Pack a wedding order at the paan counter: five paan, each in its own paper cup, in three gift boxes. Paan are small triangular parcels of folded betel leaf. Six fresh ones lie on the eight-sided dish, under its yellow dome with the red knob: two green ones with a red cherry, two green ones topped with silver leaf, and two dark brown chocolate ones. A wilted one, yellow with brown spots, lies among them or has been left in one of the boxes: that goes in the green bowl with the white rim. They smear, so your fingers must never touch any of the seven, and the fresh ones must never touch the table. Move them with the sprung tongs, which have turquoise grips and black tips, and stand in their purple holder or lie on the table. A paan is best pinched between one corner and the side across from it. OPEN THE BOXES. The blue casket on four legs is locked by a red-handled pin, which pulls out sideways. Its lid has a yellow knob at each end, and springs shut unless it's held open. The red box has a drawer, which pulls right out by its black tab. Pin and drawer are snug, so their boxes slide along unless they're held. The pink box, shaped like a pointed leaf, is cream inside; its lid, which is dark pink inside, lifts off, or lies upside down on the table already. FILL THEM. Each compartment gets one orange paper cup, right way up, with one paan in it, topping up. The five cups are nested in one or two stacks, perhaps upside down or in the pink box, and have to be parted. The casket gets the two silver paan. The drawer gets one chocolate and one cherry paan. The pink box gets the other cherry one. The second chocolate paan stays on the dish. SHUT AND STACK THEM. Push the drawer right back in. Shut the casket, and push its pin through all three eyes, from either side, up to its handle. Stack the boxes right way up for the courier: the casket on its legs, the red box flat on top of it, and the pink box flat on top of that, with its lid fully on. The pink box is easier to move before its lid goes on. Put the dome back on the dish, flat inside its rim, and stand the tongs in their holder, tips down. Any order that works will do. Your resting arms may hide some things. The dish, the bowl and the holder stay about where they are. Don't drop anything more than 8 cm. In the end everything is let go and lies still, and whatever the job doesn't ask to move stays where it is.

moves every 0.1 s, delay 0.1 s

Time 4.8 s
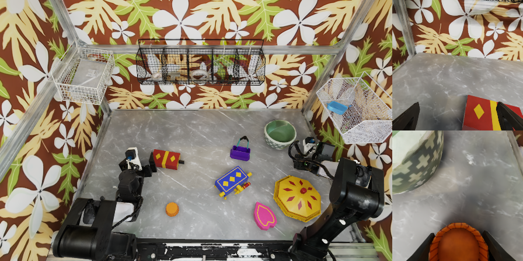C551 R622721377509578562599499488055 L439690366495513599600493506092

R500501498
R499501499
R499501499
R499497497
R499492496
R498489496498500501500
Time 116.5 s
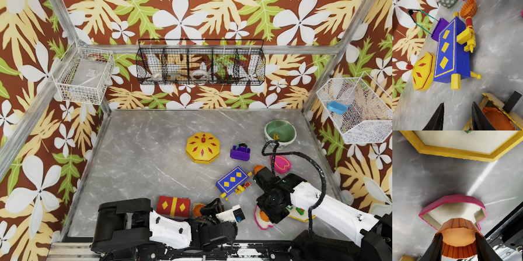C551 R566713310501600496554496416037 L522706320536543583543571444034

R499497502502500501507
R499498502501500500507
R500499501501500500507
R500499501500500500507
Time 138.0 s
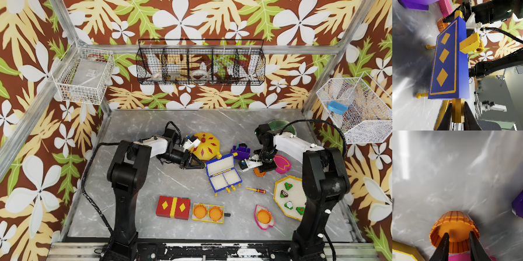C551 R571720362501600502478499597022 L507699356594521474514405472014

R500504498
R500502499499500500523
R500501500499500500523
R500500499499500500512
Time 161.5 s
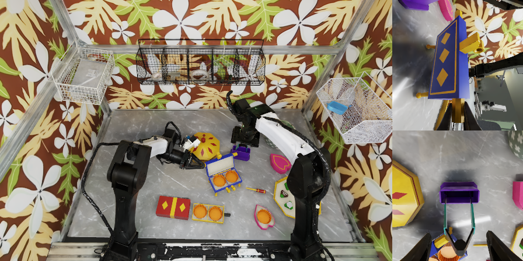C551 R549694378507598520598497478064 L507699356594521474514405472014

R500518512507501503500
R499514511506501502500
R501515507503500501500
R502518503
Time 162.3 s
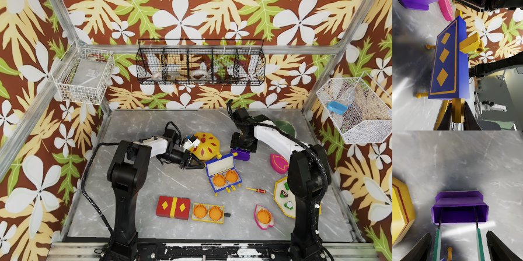C551 R550704382506597524597500476064 L507699356594521474514405472014

R501506496498499499477
R501506495498499499477
R501506496498499499487
R501506495
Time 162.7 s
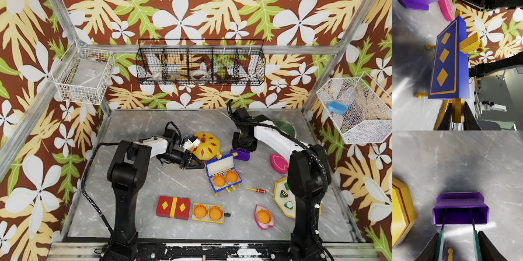C551 R550704382506597525597500476043 L507699356594521474514405472014

R501505495
R501505495
R501505496
R501505496
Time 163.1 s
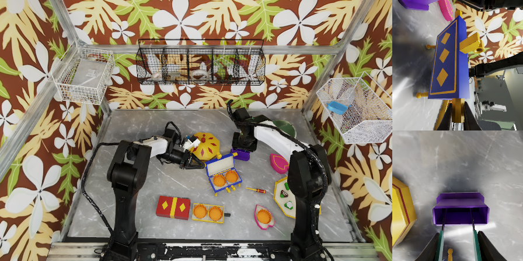C551 R550704382506597525597500477042 L507699356594521474514405472014

R501505496
R501505496
R501505496
R501505496
R501505496
R501505496
R501505496
R501505496
R501505496
R500496499500500500500
R498487502503500502500
R499488502
R499489501502500501500
R497488496500499500500
R495487491499499500500
R495483489
R497479488498500499500
R498471486
R499463485
R499455486
R498447489503502502500
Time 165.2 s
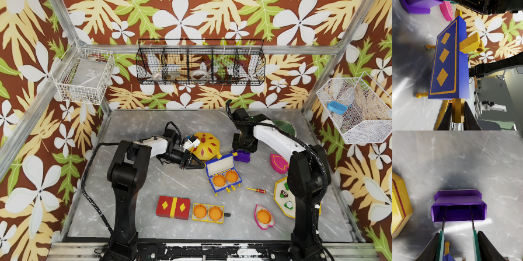C551 R550703379508598520597497478042 L507699356594521474514405472014

R506447482504508503500
R515451476505514504500
R528458461504521504500
R537467450502525503500
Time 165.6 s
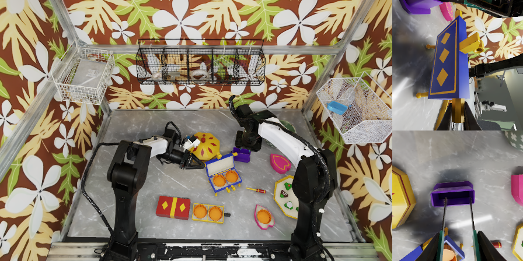C551 R552694374508598520596498472042 L507699356594521474514405472014

R544475443501528502500
R547480442502530502500
R546485441502531502500
R546488441502531502500
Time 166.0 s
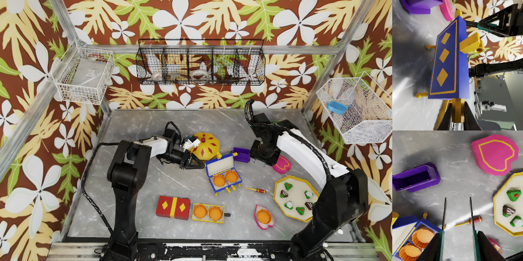C551 R566690355512598515586498449042 L507699356594521474514405472014

R545492443502530502500
R545495443501530502500
R543502444501529502500
R541507445501527502500
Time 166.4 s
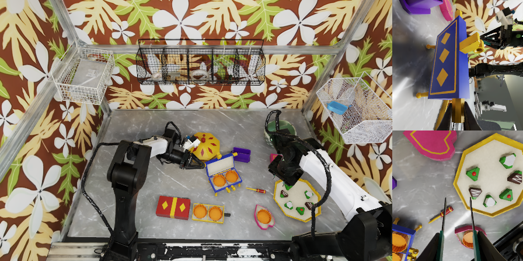C551 R581691336515598510567498426042 L507699356594521474514405472014

R531509456501521501500
R522506468501516501500
R509500485502509501500
R503496494502505501500
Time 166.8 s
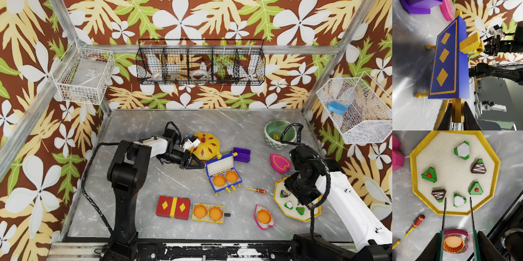C551 R592696321517598505550496413042 L507699356594521474514405472014

R500493499503503501500
R500493500503502501500
R499493500503502501500
R499493500503502501500
R499493500503502501500
R499494500
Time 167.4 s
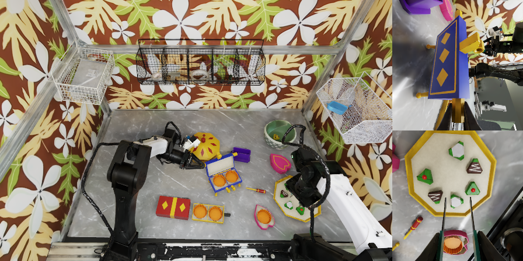C551 R593696320517598506547497412042 L507699356594521474514405472014

R499496500
R499496501
R500497502
R500497503
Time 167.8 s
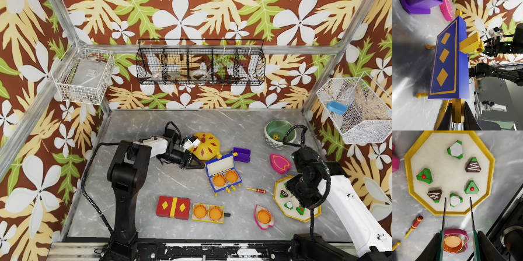C551 R592695320516599506546498411042 L507699356594521474514405472014

R500498502
R500499502
hold
hold
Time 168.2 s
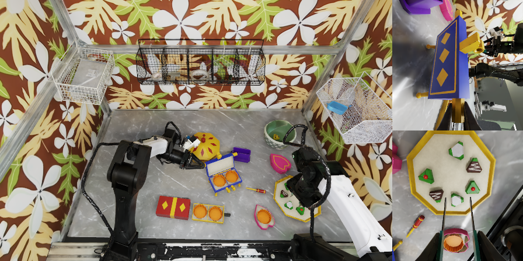C551 R592694320516598507546499411042 L507699356594521474514405472014

R495504500
R489509499502501500500
R490515497501501500500
R494522495499501500500
R499519495
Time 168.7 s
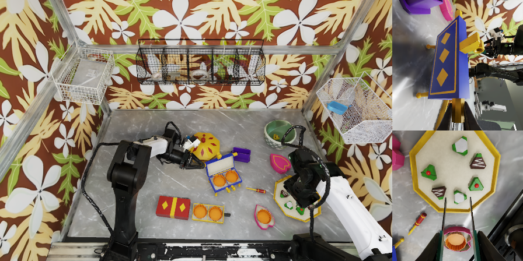C551 R590696320515598508546500411042 L507699356594521474514405472014

R500513498
R499508499
R500508499
R500508497
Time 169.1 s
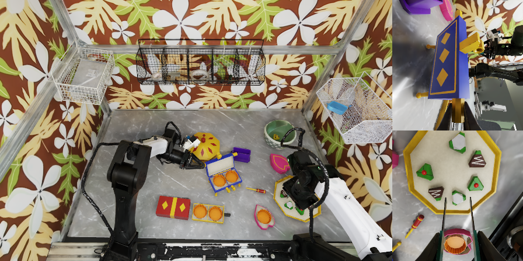C551 R590698320515598508545500411042 L507699356594521474514405472014

R500508497
R500506497
R500504499
hold
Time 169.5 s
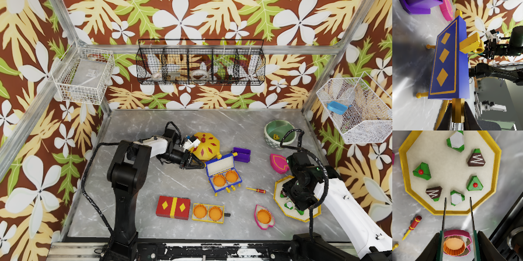C551 R590699319515599507545499411042 L507699356594521474514405472014

hold
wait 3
R500503501
R499507502501500500500
R499510502
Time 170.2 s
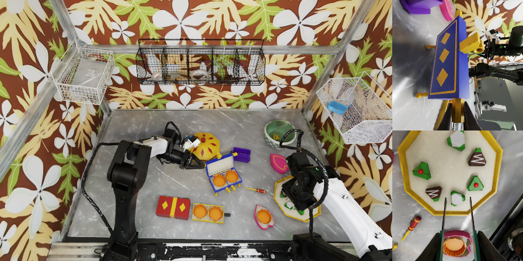C551 R590701319515599507545499411042 L507699356594521474514405472014

R499510502
R500509502
R500509501501500500500
R500506501
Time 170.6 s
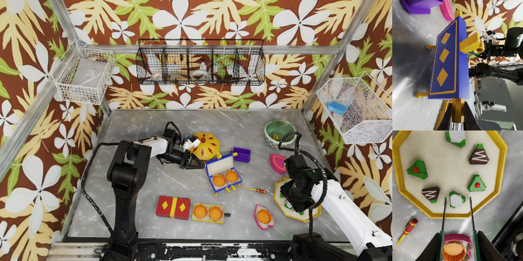C551 R589704319515599506545499411042 L507699356594521474514405472014

R500502502
R500501502
hold
R500500501500500500495
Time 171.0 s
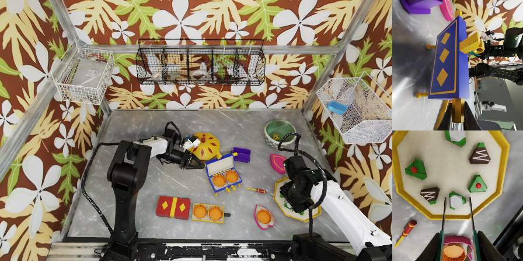C551 R589705319515599507545499411042 L507699356594521474514405472014

R500500501500500500495
R500500500500500499492
R500500499500500499492
R501500499500500500492
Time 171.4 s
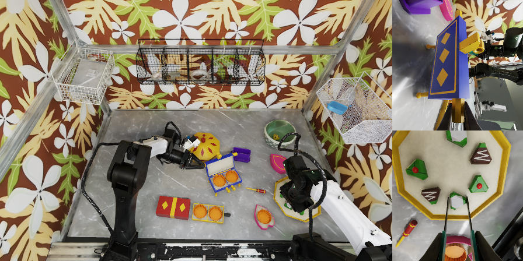C551 R589705319516599507546499411036 L507699356594521474514405472014

R501500499500500500492
R501500499500500500495
R500500499500500500495
R500495500500500500506
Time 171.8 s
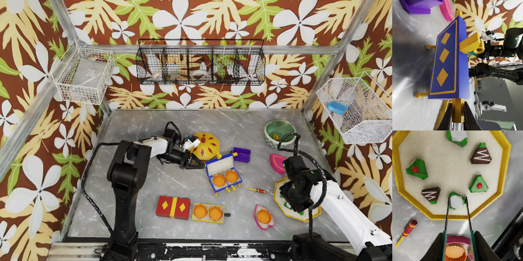C551 R589705319516598507546499411035 L507699356594521474514405472014

R500489501
R501486499
R501483500
R500481499
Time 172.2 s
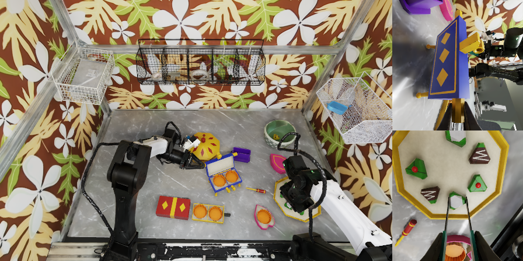C551 R589704319516599506546498411035 L507699356594521474514405472014

R500479499
R500474499500499500500
R500470500
R486468509500486500500
